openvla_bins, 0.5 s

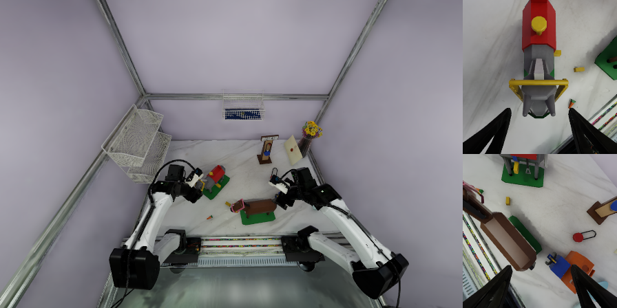R 231 196 753, -42 24 87, 54 -71 45, 85. L -191 189 795, 30 25 92, 79 48 -39, 85. Camera 892, 1 -63 -77

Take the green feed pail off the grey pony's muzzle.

128 127 127 129 128 128 230 131 130 140 129 127 126 228
